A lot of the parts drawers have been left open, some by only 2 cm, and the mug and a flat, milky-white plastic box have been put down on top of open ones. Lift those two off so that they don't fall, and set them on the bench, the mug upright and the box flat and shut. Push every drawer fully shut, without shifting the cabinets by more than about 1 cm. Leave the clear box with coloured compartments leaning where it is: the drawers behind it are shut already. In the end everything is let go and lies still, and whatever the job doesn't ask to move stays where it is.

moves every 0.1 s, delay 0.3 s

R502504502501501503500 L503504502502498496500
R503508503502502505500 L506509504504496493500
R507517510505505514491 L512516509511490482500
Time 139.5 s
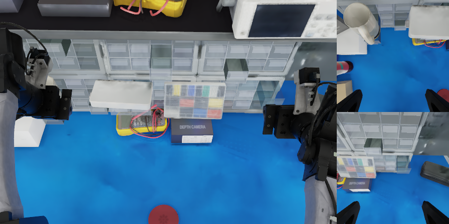C551 R570628356501551586600499499092 L432632356501588547600500498092

R509520516509508523491 L519514514519484472500
R509518521514511531480 L522508519527480464500
R507512525518512536485 L521501526531477460500
R506505527521513539479 L520496531533476458495
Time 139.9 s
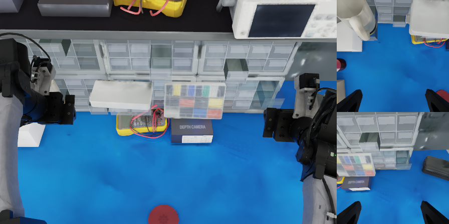C551 R573637357501554584599509493084 L434642356507588547599489506092

R507500528523514541486 L519492533534476456495
R508498529523515541480 L517488533535476456495
R509498529523515542487 L516483533536476456500
R510497529523515542481 L516479533537476456500
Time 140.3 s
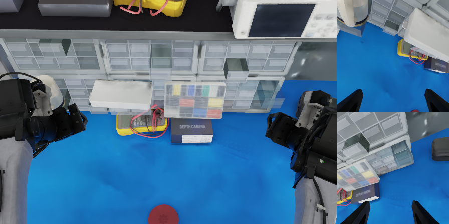C551 R576648363497546589587545479056 L440653359521571568584452525088

R510495528523516542487 L516475533538476457500
R511494529523516541478 L512474532538474457500
R512494529524517540484 L507471532539471457500
R513495530523517537486 L503468531537472461495
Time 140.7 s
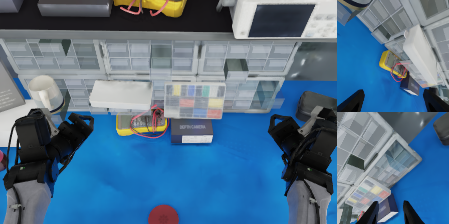C551 R579658369498534594555579473031 L446663364524545586550418528086

R516496530522517535493 L500465529536473465495
R517491528521514525500 L496463523532479473500
R517488525519512517500 L493458517528484481500
R513483518516508508500 L490449510526488487500
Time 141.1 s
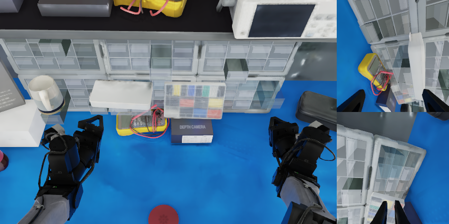C551 R581667378501525597514596475009 L453671372515524596517404521081

R509482514513505503500 L493454505521493491500
R506480509511503500500 L495466502515496494500
R504481507509502499500 L497477501510497496500
R503482506508502499500 L498483506507498497500
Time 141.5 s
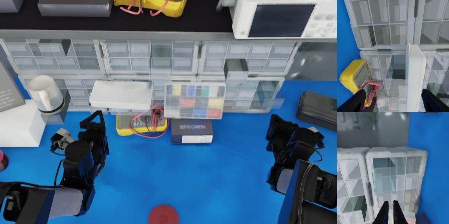C551 R584670383507518598497598483009 L451666376505507600503400507081

R503485505506502499500 L498485511506498498500
R503487505505502499500 L500487514505498498500
R503489504504501499500 L500483516505498499500
R503491503503501499500 L499480512506499498500
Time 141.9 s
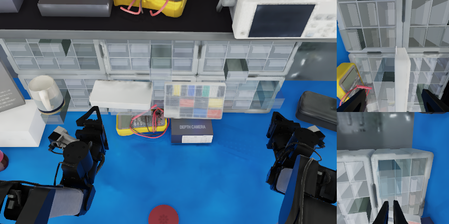C551 R585668384508514599496599487009 L451664377503503600501400503081

R502493503 L499481508506499499500
R501496502 L499486506505499499500
L500487505505499499500
L499487505505499499500
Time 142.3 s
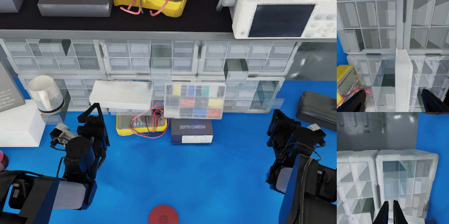C551 R585666385509510599497599490009 L451663379502503600501400503081

L499485505505499499500
L500486504505500499500
L499491502503500499500
L499496501
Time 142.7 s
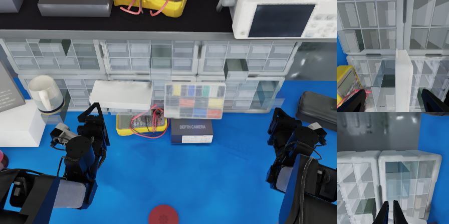C551 R585665385509510599497600491009 L451662380502501600501400501081

L500499500
hold
R501502503 L497498506500499500500
R502503506500499500500 L493496512
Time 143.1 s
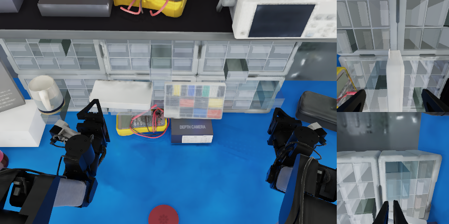C551 R585665385509510599497600491009 L451660381502499600500400499081

R502503509 L493497521
R500500510 L494502527498499501500
R499497506 L499506525497500501500
R499495503 L501506520497501501500
R501496500 L501506510497501501460
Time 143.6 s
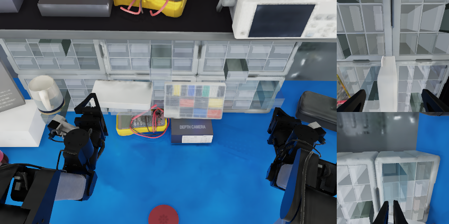C551 R586667388509512599497599489009 L449658387498497600500400497081

R501497500 L500508505497501501460
R501497500 L500509501496501501460
R501497500 L500510501496501501460
R500498500 L500508501497501501469
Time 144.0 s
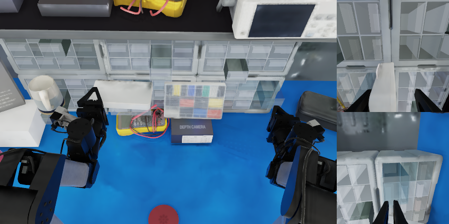C551 R585667388508511599497599489009 L449657391498496600500400496043

L500508501497501501476
L500507501497501501476
L501506500498501500476
R501501508500498500500 L502503500
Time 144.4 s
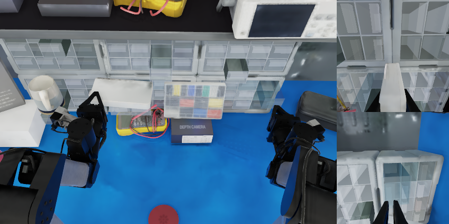C551 R586666389508510599497599490009 L449658391498497600500400497025

R501502516 L502502500
R500503529500496500500 L502502500
R498503536500495500500 L501502500
R497503540500495500500
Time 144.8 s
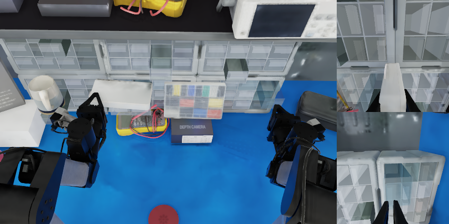C551 R586666391508510599497600491009 L448659392498499600500400499025

R497505540500495500500
R497505534500496500500 L501496500
R497506528500496500500 L501491500
R497507519499497500500 L501485500
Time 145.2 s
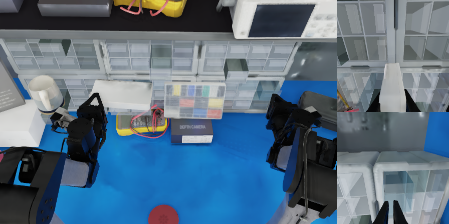C551 R587666404504508600498600492009 L448659392498499600500400499025

R497507514 L500479499
R497507507 L500479498
R496507504 L499481498
R496507503 L499485499
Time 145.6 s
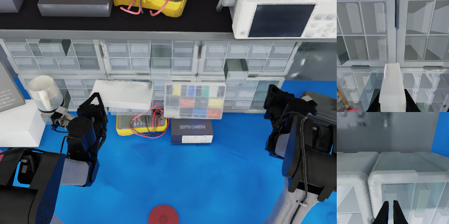C551 R587666412502506600499600494009 L449659392499501600500400501025

R496507503 L499486499
R497507503 L498484499504499500490
R497507503 L498482499504499500490
R497507503 L499483499505499500490
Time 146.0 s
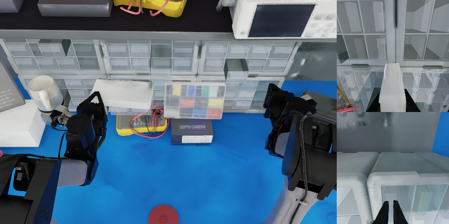C551 R587666412502506600499600494009 L449658392500503600500400503025

R497507503 L499487499504499500490
R497507503 L499494499
R496507503 L499497499
R496507503 L499497499
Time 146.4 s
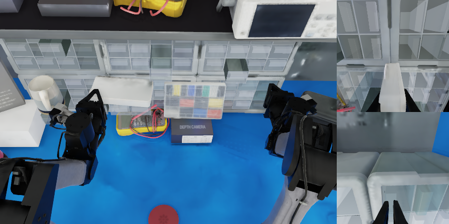C551 R587666412502506600499600494009 L449655392500500600500400500025

R497507503 L499498499
R497507503
R496507503
R496504498498498501515 L500496492
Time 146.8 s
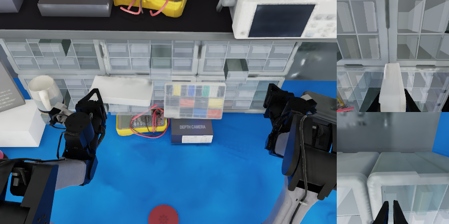C551 R587666412502506600499600494009 L449654392500500600500400500025

R496501493498498501515 L499494485
R489494485499498500508 L502495466
R483486478 L504505450496500501490
R464472465503498499494 L519517443493500501490
R449461458505498499494 L531523445491499502490
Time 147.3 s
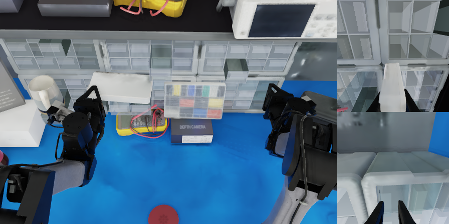C551 R587668411502509600498600491023 L449647388499493600499400493025

R439456456506499500489 L545535456484501503490
R440458458505500501492 L551540463480502504490
R453473466500503501500 L549556475473501507490
R464487474496504502500 L548565483470501509490
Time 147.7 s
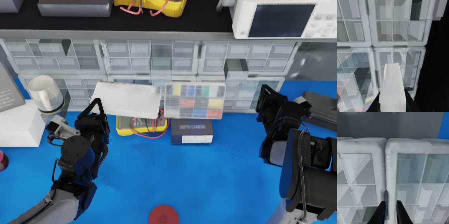C551 R571655401497500600501600500014 L462642369507489599497401490025

R481503485492506502500 L545568491470502508490
R491514492490506501500 L544571495471504507490
R500519502490505501500 L537575498473505506490
R503515508492504500500 L533576498476505505490
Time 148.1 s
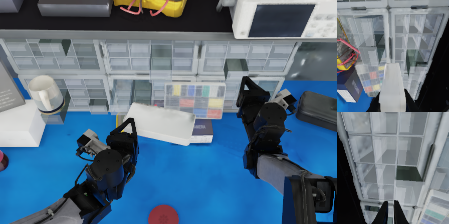C551 R554639392495491599500600509010 L482654361518512598503401511025

R503510511494502500500 L527568498481505503490
R501509512494501500500 L525559498486505500490
R500510507494501500500 L520539499492503497490
R500510503495501500500 L517524500496502495490
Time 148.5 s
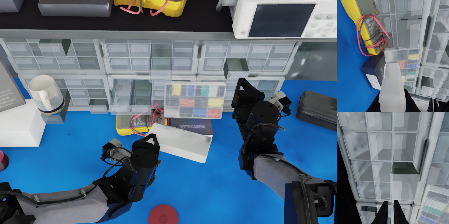C551 R554642394499495600500600505010 L493676361520536591512407534025

R500510501495500500500 L512512499498501495490
R500510501495500500500 L509508499499501495490
R500510501495500500500 L506507498498501497490
R499510501495500500500 L505510498498501498490
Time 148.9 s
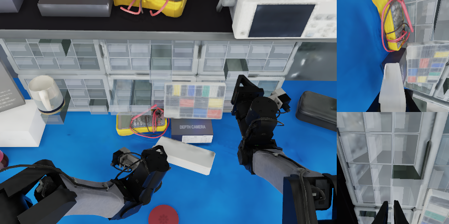C551 R554642396500496600500600504010 L497685362522541588513409539025

R500508509496500500500 L504517497496501501490
R500506516497500500500 L504523497494500502490
R500504528 L502525496494500504490
R501503535 L502521497495500503490
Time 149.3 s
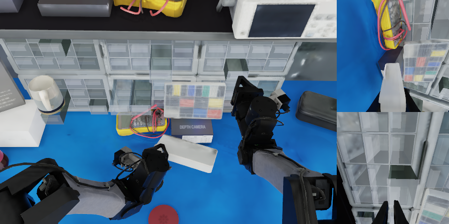C551 R554643396500499600500600501010 L498684362523539589511408538025

R501502533499500500500 L502518498495500503490
R501501527 L502517498496500503490
R501500518 L502515498496500502490
R501501513 L501515497496500503490
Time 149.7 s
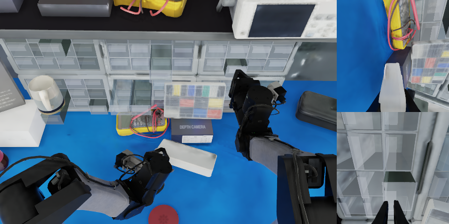C551 R554644407500501600500600499010 L498690362522544587514410542025

R502501507 L500512497497500502490
R501501504 L501510498497500502490
R501501502 L500510497497500502490
R501501502 L500510497497500502490
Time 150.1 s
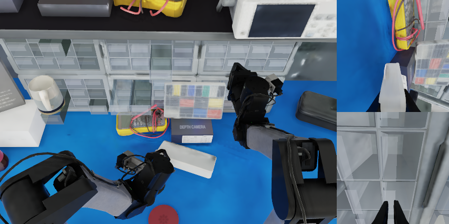C551 R554644412500501600500600499010 L498691362521545587515411543025

R501501502 L500511497497500502490
R501501502 L499510497497500502490
R501501502 L499507498
R501501502 L499503499
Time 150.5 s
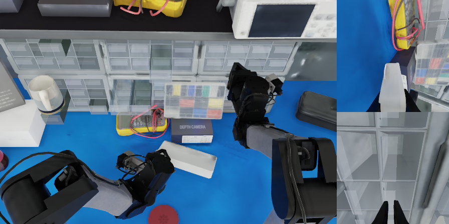C551 R554644412500501600500600499010 L498692362521546586515411543025

R501501502 L499503499
R501501502 L499503499
R502501502 L498503498
R502501502 L499503499
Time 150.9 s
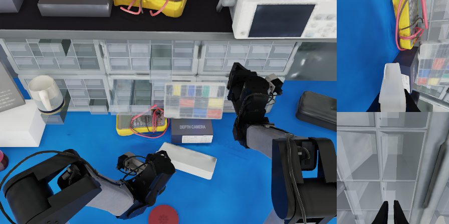C551 R554644412500501600500600499010 L498693362521546586515411544025

R501501502 L499502499
R501501502
R501501502
R501501502
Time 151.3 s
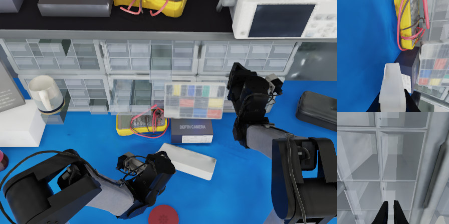C551 R554644412500501600500600499010 L498694361521548586516412545025

R501501502
R501501499500500500509 L500502500500500500514
R501501496500500500509 L500504500500500500511
R500501492499500500511 L500507500500500500520
R499503489498500500506 L500508500501500499511
R491501483 L498504493501500498508
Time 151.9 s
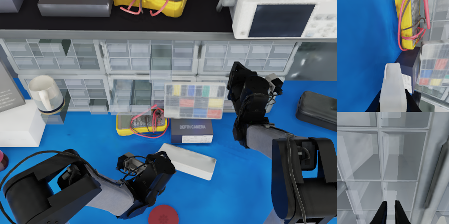C551 R554643412500500600500600500018 L498694361520548585516412545036

R483496476 L496500485502500498500
R470490468500497500500 L490499475
R463488465500496500500 L484496469503499498500
R459489463499494500494 L480483474504497498500
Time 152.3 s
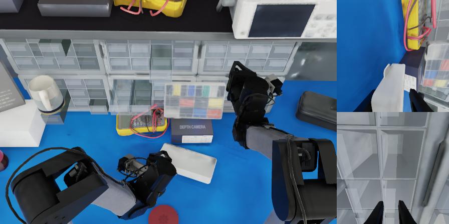C551 R551644410500502600500600498024 L499697359521550584518414547048

R456493462498493500494 L478476480504495499500
R456496462498493500493 L475466488503494501500
R457498463497493499500 L471465492501494505500
R457499465497493499494 L465474501501494507500
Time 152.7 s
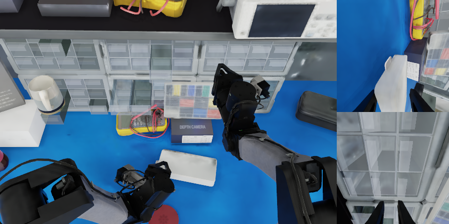C551 R536637400491499600500600501018 L499693350528547584515412544048

R458499466497494499500 L464481510503495507500
R460500468497496499500 L451485528510497505481
R462500471498497499500 L443481540517500503481
R469498476 L441476546524504499473
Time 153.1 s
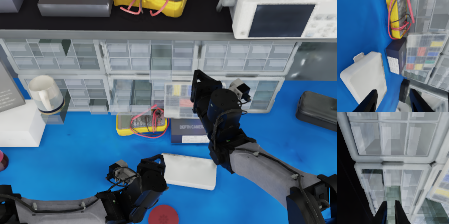C551 R518633389479499598499600501011 L494679350527541587508409541048

R475493481 L452464548530509495482
R482490487500504500500 L469457543529513495489
R486491492500504500500 L482453535528515496500
R492497498500504499500 L496453521524515498500
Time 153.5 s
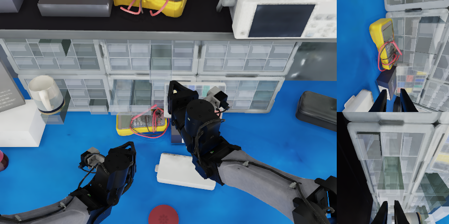C551 R503634380473502596501600498011 L469677365516531594503405531013

R495504500499503499500 L500456515520512499500
R499505507498504498500 L504464514515509501500
R500501512499504499500 L503473515511506502500
R501500513499504499500 L502483515508504503500
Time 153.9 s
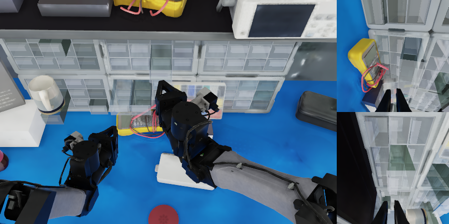C551 R498631378474500597500600500011 L462672375524517596500402518010

R503502513499503499500 L500486513507502503500
R503503508 L498487508506501503500
R504502506 L498486504507500502500
R505501503 L497487502507500502500
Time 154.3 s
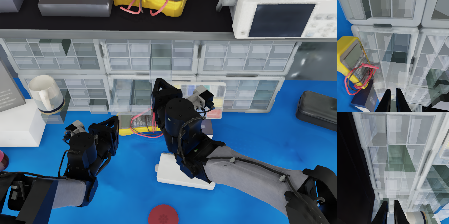C551 R496631381476501597501600499011 L463669379528514595500401515010

R505501503 L497488502507500502500
R505502503 L497488502506500503500
R505502503 L497488501506500503500
R504502510499503499500 L497490509505500502500
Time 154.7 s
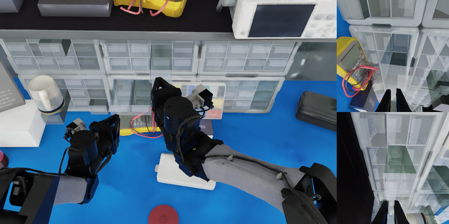C551 R496631381477501597501600499011 L464668380528513595500401514010

R502501516499503499500 L498491517504500501500
R501502527499505499500 L499495530502499501500
R501503535499506499500 L501499537
R501503539500506499500 L501501540
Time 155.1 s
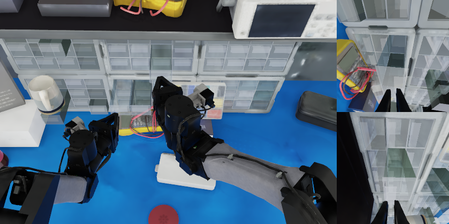C551 R497631384479502598501600498011 L463666382528511596501401511010

R502503540500506500500 L501502541500499501500
R502503539500506500500 L501503540
R501502539501505500500 L501504540501499500500
R501502533501504500500 L500506534
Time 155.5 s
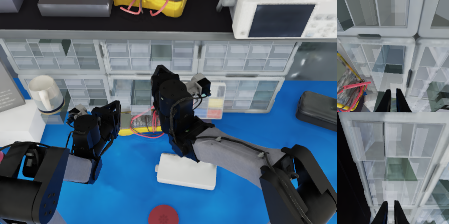C551 R497631397486503599501600498011 L463666396526510596502401510010

R501502526501503500500 L499507527
R501502518 L499506518
R500502514501502500500 L499506514
R500502509 L498506509
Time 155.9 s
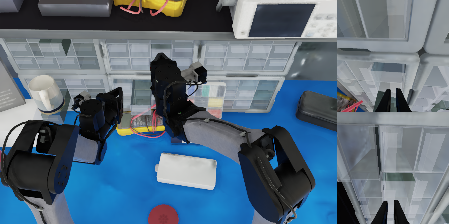C551 R497632408491502600501600498011 L464666408525508596501400508010

R500502505 L498506505
R500501502 L498507503
R500502502 L498507503
R500502502 L498507503
